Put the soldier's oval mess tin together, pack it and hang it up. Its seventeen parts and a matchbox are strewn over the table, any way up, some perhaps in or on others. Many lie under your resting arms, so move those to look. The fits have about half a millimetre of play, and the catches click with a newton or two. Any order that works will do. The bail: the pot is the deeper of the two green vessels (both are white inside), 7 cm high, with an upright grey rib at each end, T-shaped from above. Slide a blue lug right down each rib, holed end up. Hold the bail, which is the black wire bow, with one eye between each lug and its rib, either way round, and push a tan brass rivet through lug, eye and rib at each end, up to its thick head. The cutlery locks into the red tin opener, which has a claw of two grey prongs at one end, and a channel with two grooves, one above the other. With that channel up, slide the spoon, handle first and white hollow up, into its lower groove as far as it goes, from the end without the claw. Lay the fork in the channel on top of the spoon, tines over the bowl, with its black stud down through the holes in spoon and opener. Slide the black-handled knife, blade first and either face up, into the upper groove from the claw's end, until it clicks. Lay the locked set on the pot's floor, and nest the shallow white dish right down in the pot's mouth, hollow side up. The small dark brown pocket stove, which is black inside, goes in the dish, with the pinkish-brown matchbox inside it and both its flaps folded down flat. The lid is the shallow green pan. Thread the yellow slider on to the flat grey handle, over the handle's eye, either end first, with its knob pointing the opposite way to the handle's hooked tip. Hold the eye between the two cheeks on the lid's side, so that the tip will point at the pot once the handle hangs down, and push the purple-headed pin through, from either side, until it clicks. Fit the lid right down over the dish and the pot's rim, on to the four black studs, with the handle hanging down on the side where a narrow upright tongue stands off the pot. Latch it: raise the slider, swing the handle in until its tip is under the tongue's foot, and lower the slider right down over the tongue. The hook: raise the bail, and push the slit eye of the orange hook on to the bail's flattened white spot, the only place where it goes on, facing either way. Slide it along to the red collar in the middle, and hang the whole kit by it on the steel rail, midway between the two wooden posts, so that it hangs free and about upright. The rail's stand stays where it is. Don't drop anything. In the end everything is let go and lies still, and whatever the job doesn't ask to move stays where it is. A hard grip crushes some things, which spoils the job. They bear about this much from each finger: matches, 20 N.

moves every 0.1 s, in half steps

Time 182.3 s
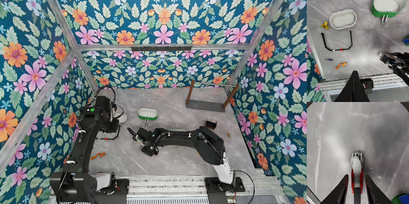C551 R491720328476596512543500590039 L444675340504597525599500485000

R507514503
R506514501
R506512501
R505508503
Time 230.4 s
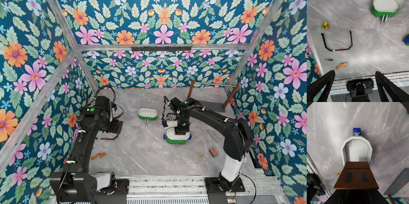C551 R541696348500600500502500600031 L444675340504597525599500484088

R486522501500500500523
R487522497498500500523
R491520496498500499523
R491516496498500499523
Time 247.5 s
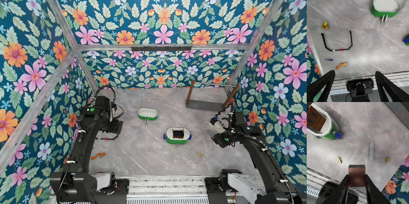C551 R589688332487594530585495553035 L444675340504597525599500484088

R422454493479458499500
R424478501483458498500
R450498497487470499500
R450504507491470498500
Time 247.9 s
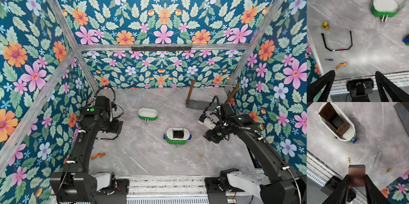C551 R577683333482596521571499570035 L444675340504597525599500484088

R441504518496464499500
R448504516498468499500
R444506523500464500500
R437504529500460502500
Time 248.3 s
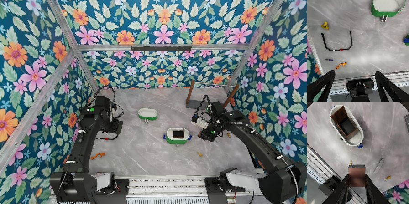C551 R569684335480597515559500581035 L444675340504597525599500484088

R443502528500464502500
R435504530501462504500
R430506527501458504500
R439504522501464504500
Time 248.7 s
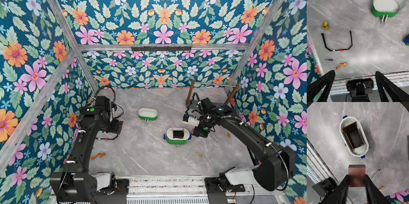C551 R560685339478597512544499590035 L444675340504597525599500484088

R434506526501460504500
R430506527501456504500
R441504522499462504500
R437518521499460504500
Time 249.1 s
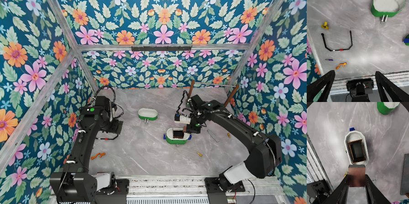C551 R550686344476597508525498597035 L444675340504597525599500484088

R441528518497460503500
R441528518499462502500
R452538513499470502500
R467540508499478504500
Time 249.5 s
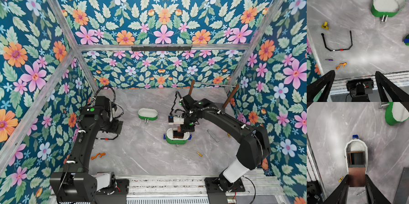C551 R542690347475597504509498600035 L444675340504597525599500484088

R475538506497484505500
R482542502497488503500
R488546494494490501500
R493544489492492502500
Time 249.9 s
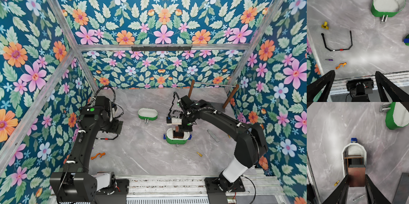C551 R540694349474596505505497600035 L444675340504597525599500484088

R496534491492494502500
R496532491492496502500
R496534491494496501500
R498538490492496500500
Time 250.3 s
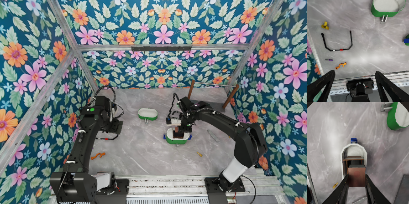C551 R540695349473596505504496600035 L444675340504597525599500484088

R498538490492496500500
R498532490492496500500
R499528488492496500500
R499524488492496500500
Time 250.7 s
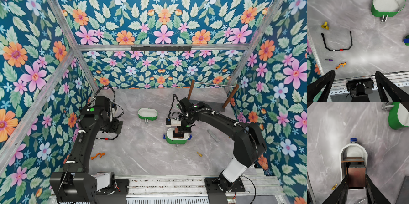C551 R539698349473596505504496600035 L444675340504597525599500484088

R499522488492496500500
R499522486492496500500
R501522485492496500500
R501518487492496500500
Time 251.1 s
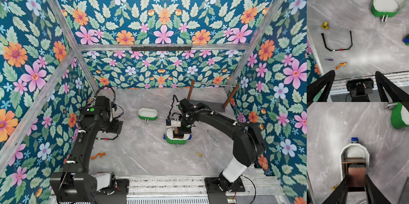C551 R540700348474596503503498600035 L444675340504597525599500484088

R498510492
R499502496
hold
hold
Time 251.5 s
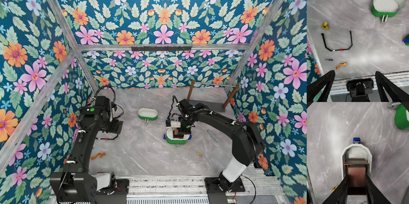C551 R539700348473596501502500600035 L444675340504597525599500484088

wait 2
R502504500
R501508498
R501512498
R502514500
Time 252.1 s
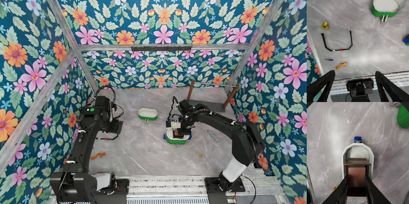C551 R540702347474596500502501600035 L444675340504597525599500484088

R499514502
R497514505
R497510505
R497506505
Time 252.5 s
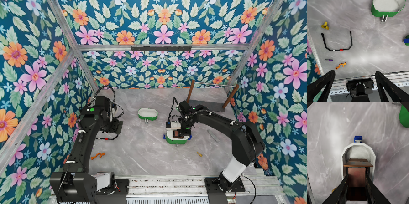C551 R540703347473596500502501600035 L444675340504597525599500484088

R497504505
R497504505
R499504504
R499504502
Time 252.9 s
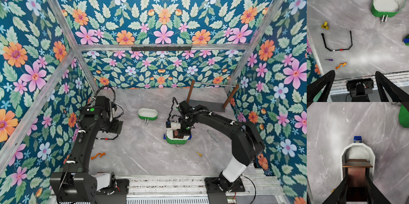C551 R540703347473596500502500600035 L444675340504597525599500484088

hold
hold
hold
R500500500502500500510
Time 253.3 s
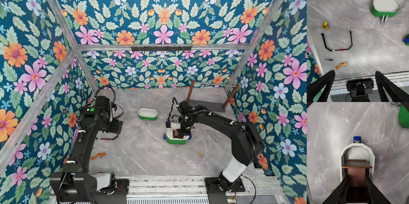C551 R539704347473596501502500600037 L444675340504597525599500484088

R500500500502500500510
R500500500502500500507
hold
hold
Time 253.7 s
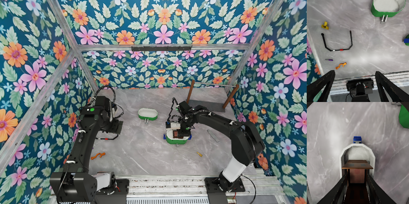C551 R539704347473596501502499600045 L444675340504597525599500484088

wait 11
R502474500
R502450500
R500428500498510500500
R497412503498518500500
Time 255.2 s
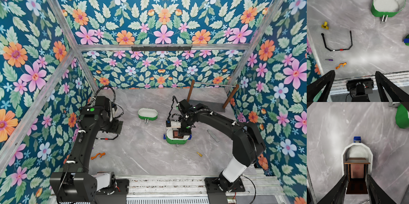C551 R540700347474597501502499600045 L444675340504597525599500484088

R498428500496532499506
R503450493491544496506
R506470490488552493507
R505474495488556493500
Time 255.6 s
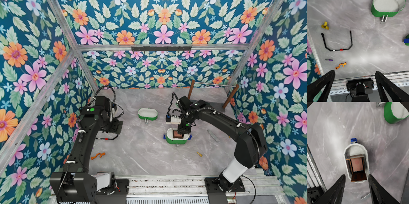C551 R540692347477597504522501598053 L444675340504597525599500484088

R500470502490556494506
R499470504491558496500
R499474504491558496506
R500480502490560494505
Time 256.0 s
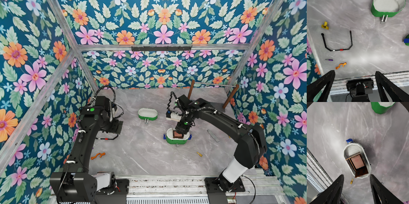C551 R540689347481598506547503588060 L444675340504597525599500484088

R500484502490560494507
R501488504490560494500
R501496504490558492506
R499500506488558493500
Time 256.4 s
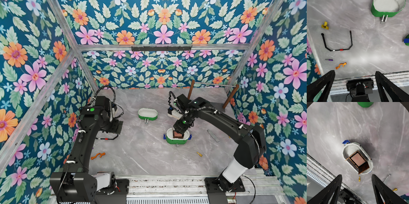C551 R540686347485599508569505572068 L444675340504597525599500484088

R499506504488558493506
R499506506488560493500
R499508504490560492506
R497510507490558492500
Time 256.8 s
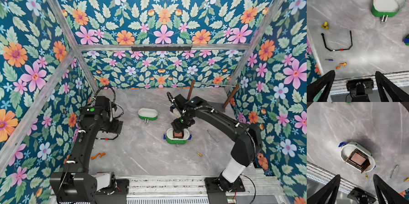C551 R540687347490599506584505554074 L444675340504597525599500484088

R499514504490558492506
R499516506490558492505
R499516506492560492507
R497514507492558492500
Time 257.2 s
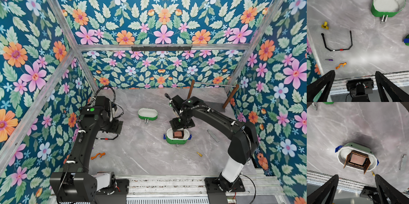C551 R540690347495600504596504526083 L444675340504597525599500484088

R499516506492558492506
R499516506492558492500
R499512506494544493500
R499506504497528495500
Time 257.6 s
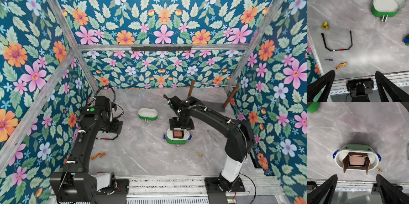C551 R540692347498600502600502502088 L444675340504597525599500484088

R499502504497514497500
R499500506499508496500
R499500506499504496500
R497502507
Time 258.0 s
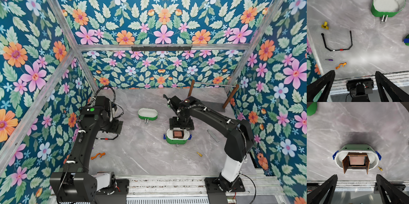C551 R540692347498600502600502498088 L444675340504597525599500484088

R499502504
hold
hold
hold
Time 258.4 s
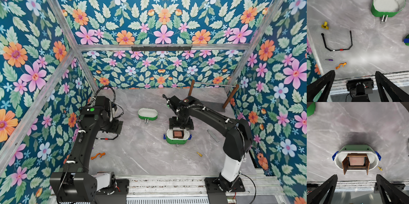C551 R540692347500600501600500497088 L444675340504597525599500484088

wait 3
R500518500
R501534498498502500500
R501544498498502499495
R503548497498502499495
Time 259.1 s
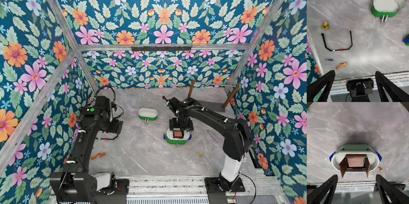C551 R541695347501600500600499497085 L444675340504597525599500484088

R500538500500502500495
R498528500500500502495
R498522500502500501495
R500520500500500502495
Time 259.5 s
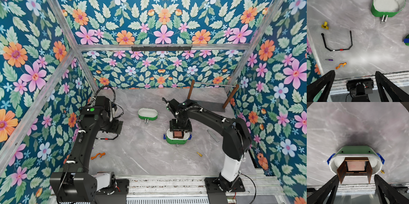C551 R540699347501600500600499497078 L444675340504597525599500484088

R501524498500500500495
R502526500500500500495
R501528498500500500495
R501530498500500500495
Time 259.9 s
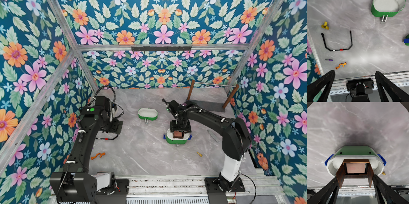C551 R540700347501600500600499497072 L444675340504597525599500484088

R502528500500500500495
R502526500500500500495
R502520500500500500495
R501516498500500500495
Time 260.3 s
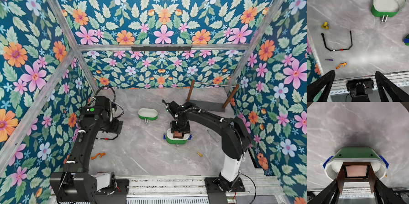C551 R540703347500600500600500497065 L444675340504597525599500484088

R503512497500500500495
R503512497498500499495
R505512495498500499495
R503512495498500499495
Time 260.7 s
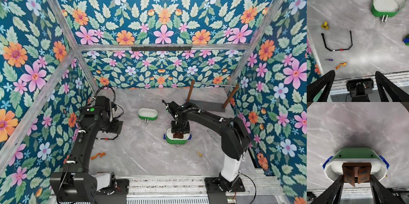C551 R540704347501600500600499497057 L444675340504597525599500484088

R503508497500500500495
R502504500500500500495
R503504497500500500495
R505504497500502498495
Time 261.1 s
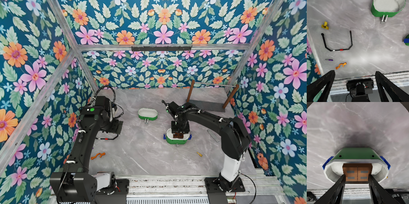C551 R540704347500600501600500497050 L444675340504597525599500484088

R505504497498502499495
R505504497498502499495
R505504497498500499495
R505504497498500499495
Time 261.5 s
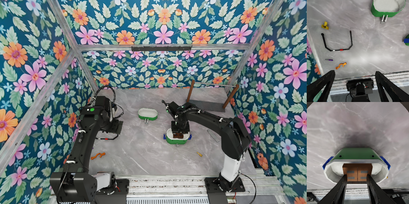C551 R540704347500600501600500497044 L444675340504597525599500484088

R505504497498500499495
R503504497500500498495
R503504497498500499495
R503504497498500499495
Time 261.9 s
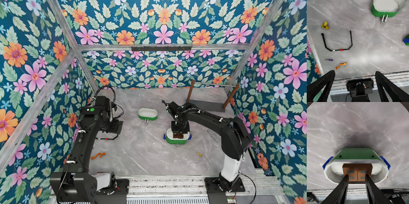C551 R540704347500600501600500497037 L444675340504597525599500484088

R505504497498500499495
R503504497500500500495
R503504497498500500495
R505504497498500499495
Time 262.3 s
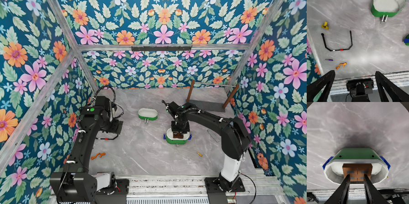C551 R540704347500600501600500497031 L444675340504597525599500484088

R505504497498500499495
R505504497
R503504497
R505504497
R503504497
R501478498
R498452500500498502500
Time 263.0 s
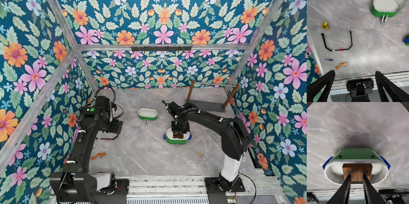C551 R540704347500600500600500497027 L444675340504597525599500484088

R486446520506484509506
R468446540514472515506
R457458553519460520510
R448468557522452524507
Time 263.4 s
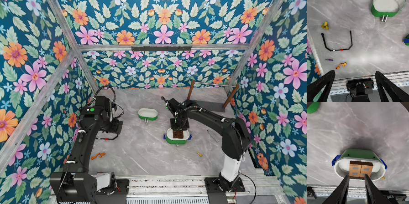C551 R537698351496600505600503509037 L444675340504597525599500484088

R443476565522450526510
R438478570525448527507
R435476573527448529510
R433474573528446531507
